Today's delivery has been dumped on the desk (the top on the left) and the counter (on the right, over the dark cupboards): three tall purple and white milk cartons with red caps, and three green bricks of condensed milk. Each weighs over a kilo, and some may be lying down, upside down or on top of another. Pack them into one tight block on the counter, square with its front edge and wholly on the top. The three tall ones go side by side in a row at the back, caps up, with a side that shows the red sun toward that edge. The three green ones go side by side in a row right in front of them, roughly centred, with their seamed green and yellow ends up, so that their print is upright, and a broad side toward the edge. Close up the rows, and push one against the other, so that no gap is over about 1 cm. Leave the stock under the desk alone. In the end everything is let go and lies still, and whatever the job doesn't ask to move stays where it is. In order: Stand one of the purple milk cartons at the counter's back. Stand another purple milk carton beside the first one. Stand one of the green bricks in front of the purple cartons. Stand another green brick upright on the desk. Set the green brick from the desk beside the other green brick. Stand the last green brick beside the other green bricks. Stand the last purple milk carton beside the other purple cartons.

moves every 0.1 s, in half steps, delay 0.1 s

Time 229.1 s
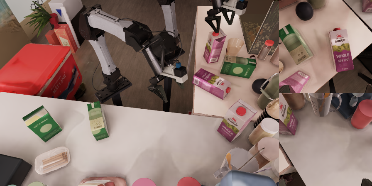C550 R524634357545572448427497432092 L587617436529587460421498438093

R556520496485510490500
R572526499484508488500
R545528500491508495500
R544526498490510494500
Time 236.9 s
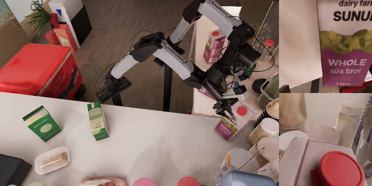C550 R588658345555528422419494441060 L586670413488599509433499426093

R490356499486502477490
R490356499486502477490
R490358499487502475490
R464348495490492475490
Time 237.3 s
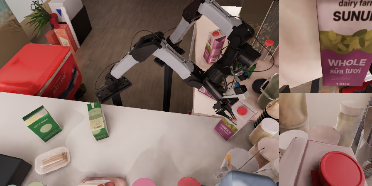C550 R588658345555529422420492440061 L586670413488599509433499426093

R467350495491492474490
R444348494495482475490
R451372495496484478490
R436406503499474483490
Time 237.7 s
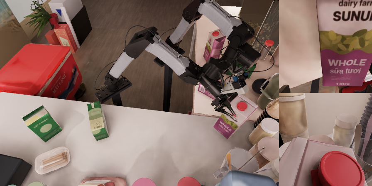C550 R581645343560525424423493436061 L586670413488599509433499426093

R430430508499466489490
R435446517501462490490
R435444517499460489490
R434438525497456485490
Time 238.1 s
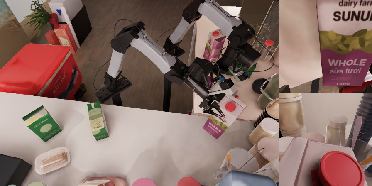C550 R570644341567530432430493429061 L586670413488599509433499426093

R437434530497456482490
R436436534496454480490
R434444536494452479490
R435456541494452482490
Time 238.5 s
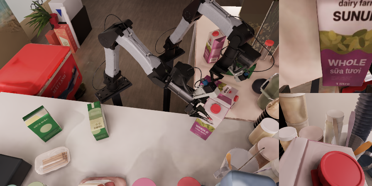C550 R556643340576530443441495419061 L586670413488599509433499426093

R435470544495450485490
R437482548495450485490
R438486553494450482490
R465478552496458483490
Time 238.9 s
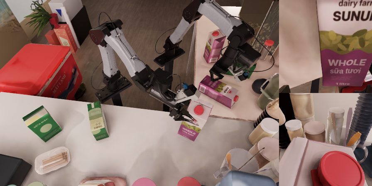C550 R542644340585528455454497411061 L586670413488599509433499426093

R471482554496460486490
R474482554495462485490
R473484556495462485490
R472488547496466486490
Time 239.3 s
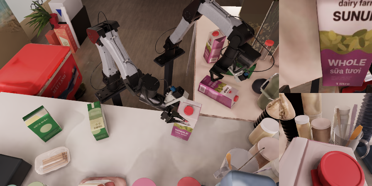C550 R535646342590526464464497407061 L586670413488599509433499426093

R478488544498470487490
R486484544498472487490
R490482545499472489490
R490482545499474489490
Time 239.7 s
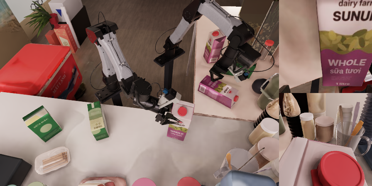C550 R530648343592524470469498405061 L586670413488599509433499426093

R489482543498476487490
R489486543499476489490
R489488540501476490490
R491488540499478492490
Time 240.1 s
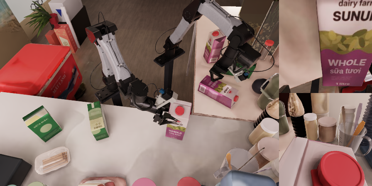C550 R528649343594523473473497404061 L586670413488599509433499426093

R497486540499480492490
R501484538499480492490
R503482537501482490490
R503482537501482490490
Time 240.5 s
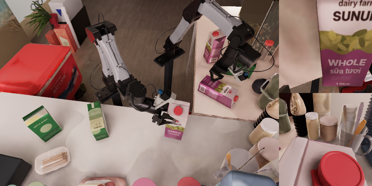C550 R527649344594523474474497403061 L586670413488599509433499426093

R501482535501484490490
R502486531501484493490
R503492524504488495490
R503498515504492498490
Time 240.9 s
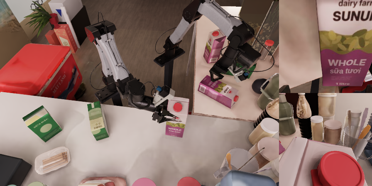C550 R527647347596519479479496402060 L586670413488599509433499426093

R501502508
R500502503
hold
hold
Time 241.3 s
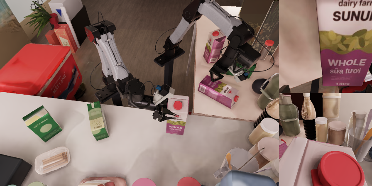C550 R528646348597518482482498402061 L586670413488599509433499426093

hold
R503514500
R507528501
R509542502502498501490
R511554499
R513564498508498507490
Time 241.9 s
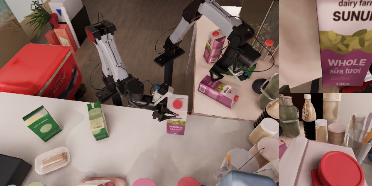C550 R528646349597515481482494402061 L586670413488599509433499426093

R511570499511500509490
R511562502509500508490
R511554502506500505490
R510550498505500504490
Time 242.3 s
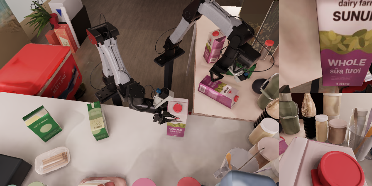C550 R528651349597517482483496402061 L586670413488599509433499426093

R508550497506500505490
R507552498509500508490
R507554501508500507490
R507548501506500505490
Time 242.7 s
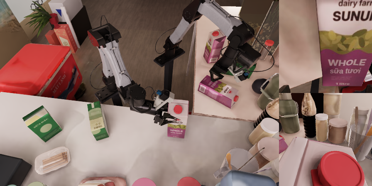C550 R529653348597516482483496402061 L586670413488599509433499426093

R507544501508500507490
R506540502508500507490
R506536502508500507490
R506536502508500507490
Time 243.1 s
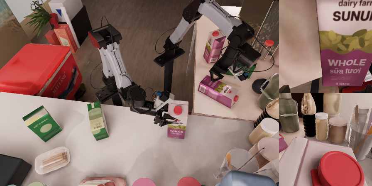C550 R529655348597516482483495402061 L586670413488599509433499426093

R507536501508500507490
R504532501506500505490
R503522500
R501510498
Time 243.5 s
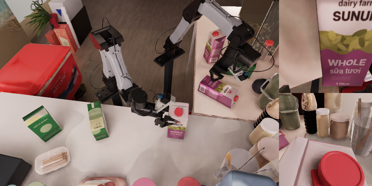C550 R529658349597519483483498401061 L586670413488599509433499426093

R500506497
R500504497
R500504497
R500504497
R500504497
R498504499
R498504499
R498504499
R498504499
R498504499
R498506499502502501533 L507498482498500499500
